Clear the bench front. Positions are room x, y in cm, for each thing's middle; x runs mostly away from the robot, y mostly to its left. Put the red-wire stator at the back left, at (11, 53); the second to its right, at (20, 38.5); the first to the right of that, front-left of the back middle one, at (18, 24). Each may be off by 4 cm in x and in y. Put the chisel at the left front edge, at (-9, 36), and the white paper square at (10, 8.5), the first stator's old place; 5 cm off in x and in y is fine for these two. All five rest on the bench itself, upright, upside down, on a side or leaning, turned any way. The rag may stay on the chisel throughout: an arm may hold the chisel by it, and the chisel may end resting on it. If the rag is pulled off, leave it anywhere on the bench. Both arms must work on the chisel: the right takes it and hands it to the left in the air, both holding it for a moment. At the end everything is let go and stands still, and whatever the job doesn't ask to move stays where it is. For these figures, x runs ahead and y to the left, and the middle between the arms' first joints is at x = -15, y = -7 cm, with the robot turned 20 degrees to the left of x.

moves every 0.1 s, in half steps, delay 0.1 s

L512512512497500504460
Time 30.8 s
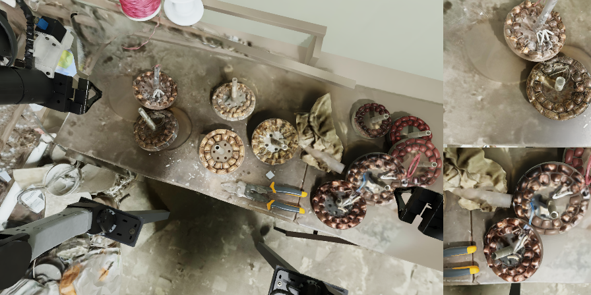C576 R590615251514589544594502467093 L422617310515589544595500469093

L523526527495498507460
L548554556489498514477
L565576578486494520500
L574590594483490525500
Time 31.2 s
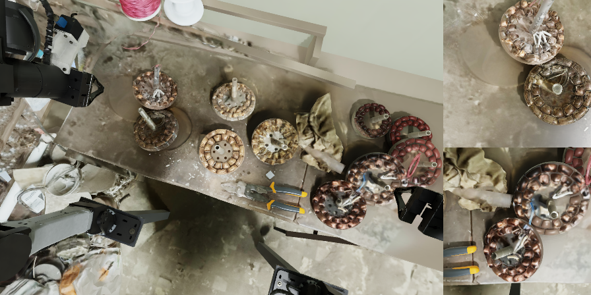C576 R590615251514589544594502467093 L427621315512591540594502466053

L572592601485486528500
L571582607488484528500
L569574605492484529500
L561566593493486527500
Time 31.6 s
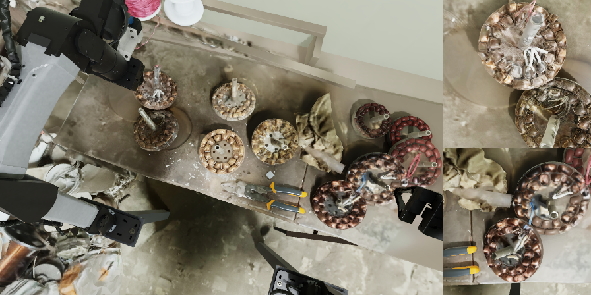C576 R590615251514589544594502467093 L442639331499596528593511466052

L553562575491486525500
L530546546492488523500
L515532525490490519500
L498514502491492515500
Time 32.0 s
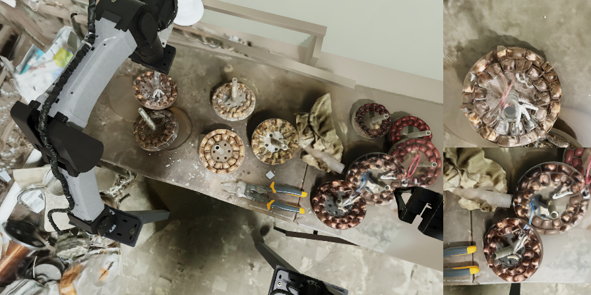C576 R590615251514589544594502467093 L453650346489596526593519468052

L491502492494494511500
L487500485494496509500
L489500486495496507500
L490500488497496507500
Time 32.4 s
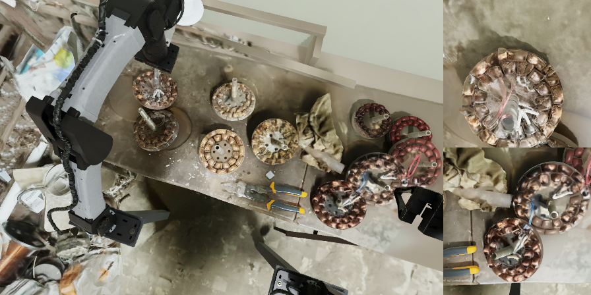C576 R590615251514589544594502467093 L454651347486596524593521470052

L492500490497496506500
L493498493497498506500
L497498495
hold
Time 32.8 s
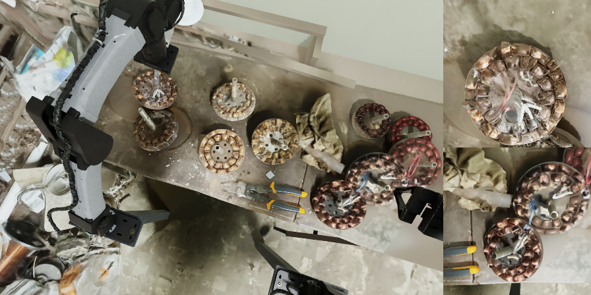C576 R590615251514589544594502467093 L453650346483596523593523471052

L498506498
L500508498
L500506500
hold
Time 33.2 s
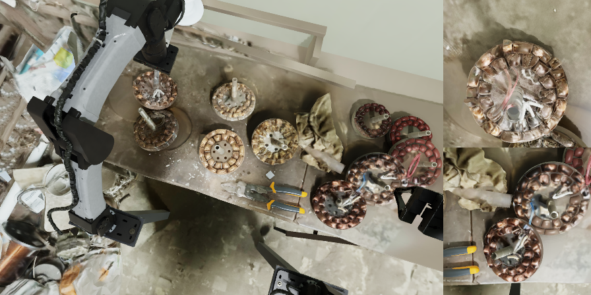C576 R590615251514589544594502467093 L452650345482596522593524471052

hold
hold
hold
hold
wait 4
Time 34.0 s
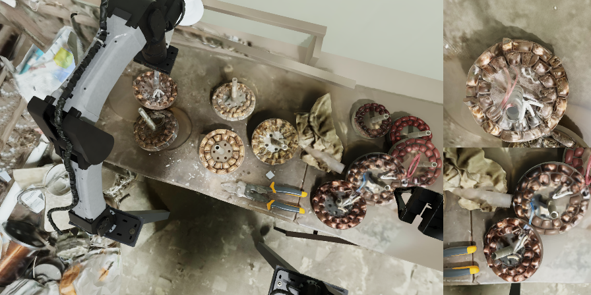C576 R590615251514589544594502467093 L452651345482596522593524471052

hold
L496514501
L493532503496500499500
L484556507494498499500
L481564513496498497500
L479574516497496495500
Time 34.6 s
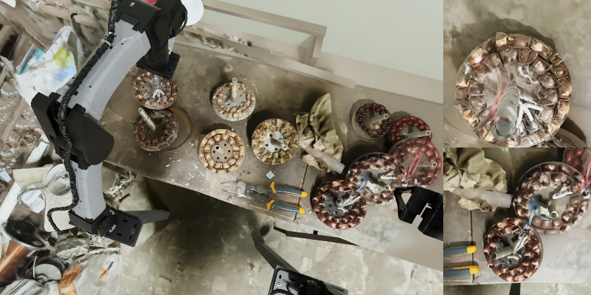C576 R590615251514589544594502467093 L452659344480596518592525470052

L478570520497496493500
L485550526502498492500
L492538523502498492500
L497524516502500492500
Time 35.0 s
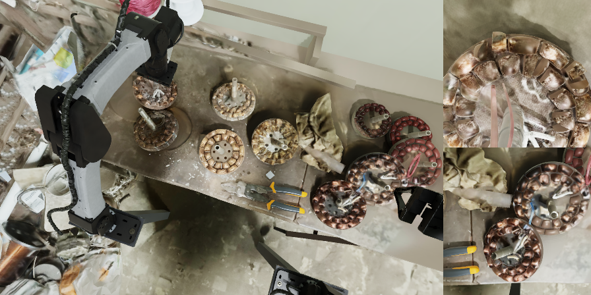C576 R590615251514589544594502467093 L448670345479597514593524472052

L498512510501500494500
L498504508
L497498506
L497498504
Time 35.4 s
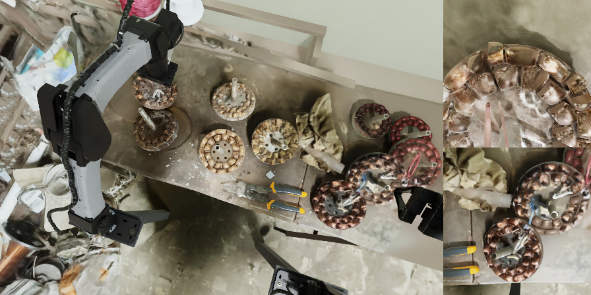C576 R590615251514589544594502467093 L448672347480597515593523472052

L496498501
L496498501
hold
hold
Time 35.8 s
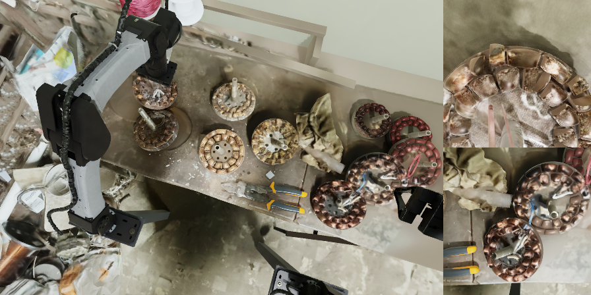C576 R590615251514589544594502467093 L447672347481597515593522472052

hold
hold
L500498500500500500460
L500498500500500500460
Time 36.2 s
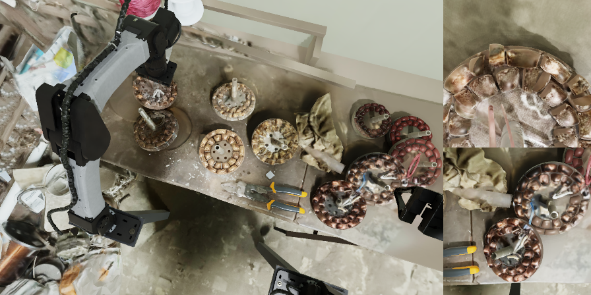C576 R590615251514589544594502467093 L447672347482597515593522472043

L500498500500500500466
L508498500499502496484
L508498500500502498484
L508498500500502498484
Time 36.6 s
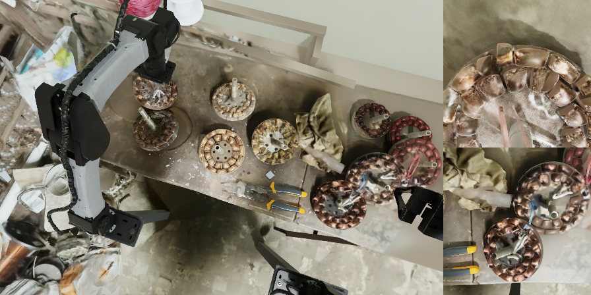C576 R590615251514589544594502467093 L446672347480597515593523472016

L508482500
L506466501
L488438508500498498490
L468412516500494498490
L433412530504490499490
L396412545509484504490
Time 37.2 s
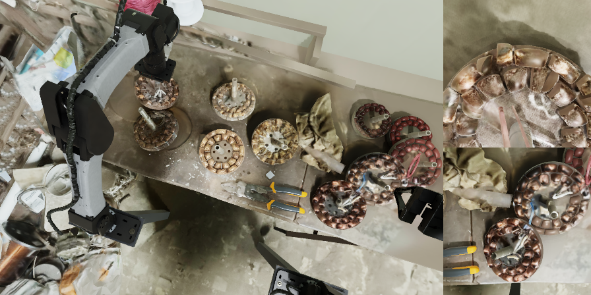C576 R590615251514589544594502467093 L447672348484598508594517472016

L359414556515480509490
L342414561517478516490
L346418560517480516490
L359418554517484518490
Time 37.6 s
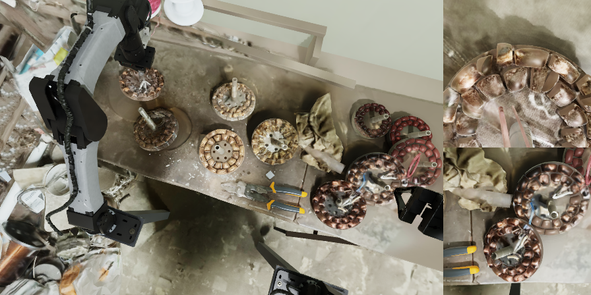C576 R590615251514589544594502467093 L430672356487599505598513483016

L384426543515488517490
L402430532515492517490
L432442513513496517490
L451456503511498516490
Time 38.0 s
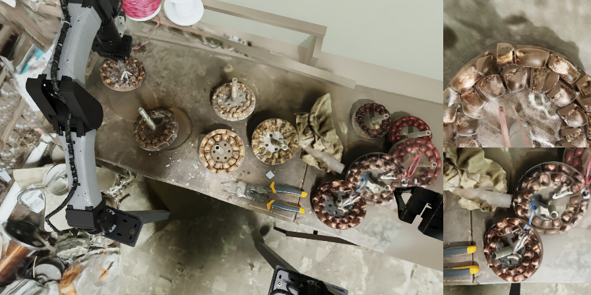C576 R590615251514589544594502467093 L415672364487599505599514491016

L464464497511500516490
L465470499511500516490
L465478499509500516490
L467484502507498516490
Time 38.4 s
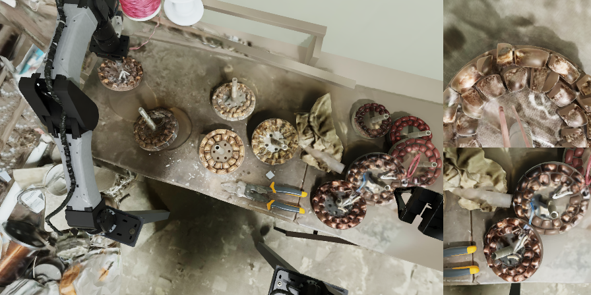C576 R590615251514589544594502467093 L414672364487599507599514491016

L467490502507498516490
L467496502505498517490
L467496502505498517490
L467496504503498517490
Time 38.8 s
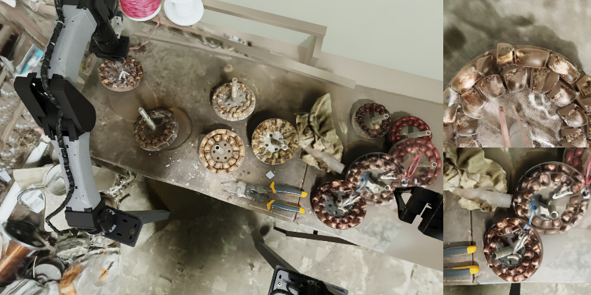C576 R590615251514589544594502467093 L414672364487599509599514491016

L465496499503498517490
L467496500503498517490
L467496500503498517490
L467496502501496516490
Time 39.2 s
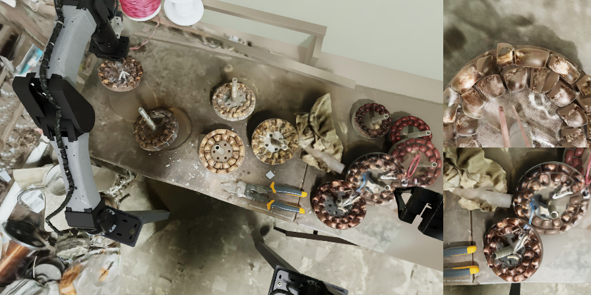C576 R590615251514589544594502467093 L414672363487599510599514491016

L467496502501496516490
L467496502501496516490
L469496502501496516490
L469496502501498516490
L469496502501498515490
L473496501502498513490
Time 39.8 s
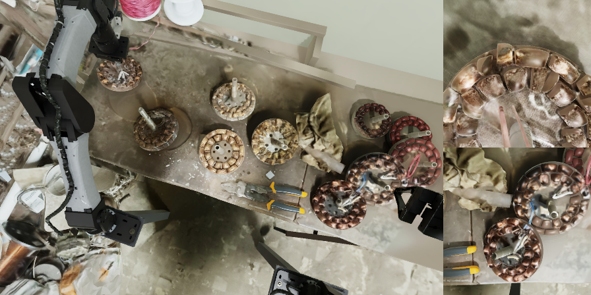C576 R590615251514589544594502467093 L413672364484598510598516491016

L481496502500498508490
L490496500
L496496499
L500496500
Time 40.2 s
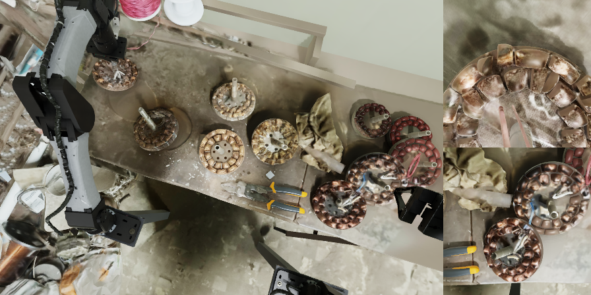C576 R590615251514589544594502467093 L410672364479597510597522492016

L504494499
L504496499
L504496499
L504494499
L504496499
L504496499
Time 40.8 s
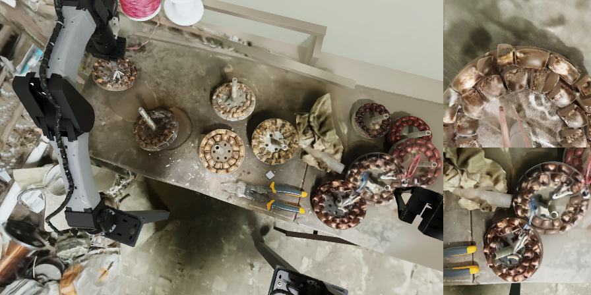C576 R590615251514589544594502467093 L410672364479597510597522492016

L504496499
L504496499
L504496499500500498536
L504496499500500498536
L508498500501500496528
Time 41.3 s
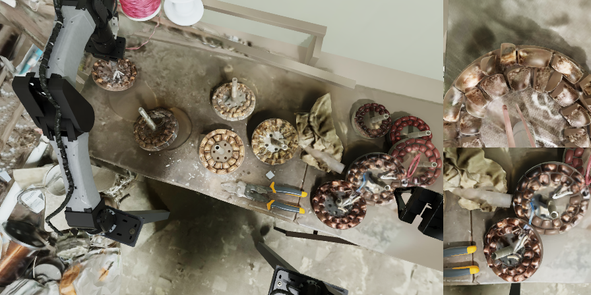C576 R590615251514589544594502467093 L408672364477597510597524493036

L523506498500502492500
L531508500500504490500
L529508499500504490500
L524508501500502490500
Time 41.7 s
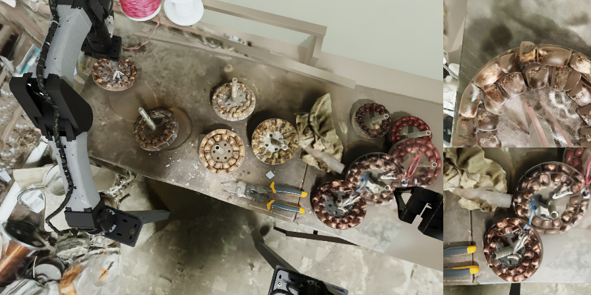C576 R590615251514589544594502467093 L406671364476597510597525494051

L521486498503502493500
L519462496507502495500
L517418487513502498500
L516380481518500499500
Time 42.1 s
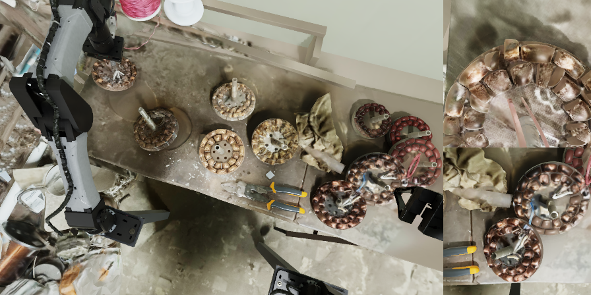C576 R590615251514589544594502467093 L409670363479597510597522493051

L528376448516504493500
L542386420511506486500
L558430391501510476500
L569468383494514470500
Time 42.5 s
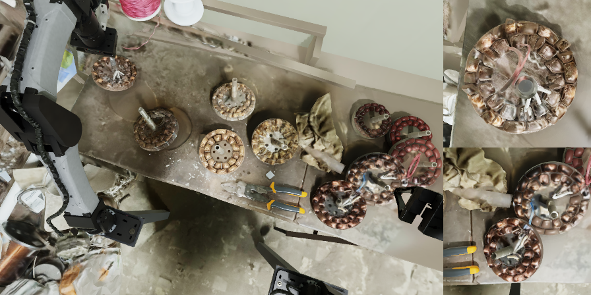C576 R590615251514589544594502467093 L414651355483597518598518491051

L578498381488516465500
L583506388489518463500
L584502392491518462500
L584498392493518460500
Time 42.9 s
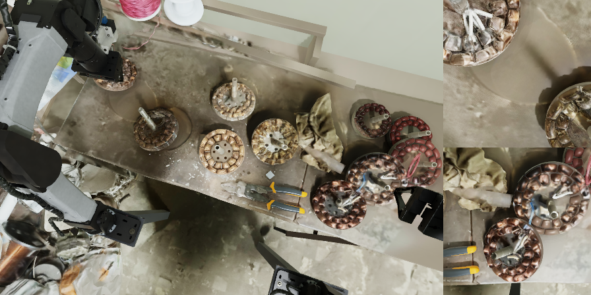C576 R590615251514589544594502467093 L424649333499599511598503482051

L575498405495516464500
L567504415494514468500
L552508443497512475500
L540510459496508479500
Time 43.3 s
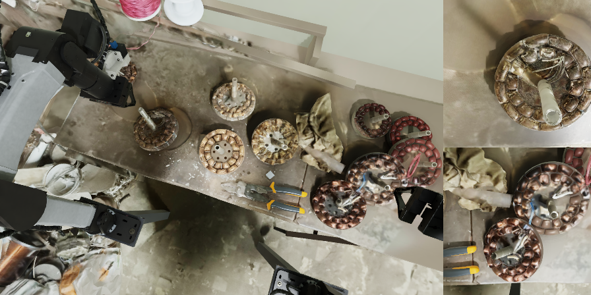C576 R590615251514589544594502467093 L434649316516598507596486474051

L528506483499504485500
L519504496500502492500
L512502502
L507504503
